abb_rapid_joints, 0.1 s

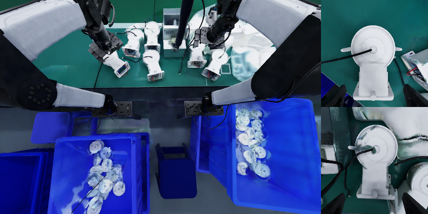R joints 3 83 61 -54 -3 6, 296 -227 502, 24 6 -97, -5 -100 -8, 87. L joints -12 81 57 -59 -12 -56, 261 234 495, 17 18 -97, 71 -70 -1, 87. Camera -90 -5 961, 17 -1 -98, -1 -100 1
T_ROB_R: MoveAbsJ [2.6,83.4,60.6,-53.6,-2.7,6.3], vmax, fine, tool0;
T_ROB_R: g_MoveTo 87.2;
T_ROB_L: MoveAbsJ [-11.9,80.8,57.0,-58.5,-12.4,-56.5], vmax, fine, tool0;
T_ROB_L: g_MoveTo 87.2;

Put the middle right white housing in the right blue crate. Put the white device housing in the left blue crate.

T_ROB_R: MoveAbsJ [2.7,84.5,55.8,-47.6,-2.6,6.3], vmax, fine, tool0;
T_ROB_R: g_MoveTo 86.1;
T_ROB_L: MoveAbsJ [-12.1,81.7,52.0,-52.9,-12.4,-57.0], vmax, fine, tool0;
T_ROB_L: g_MoveTo 86.2;
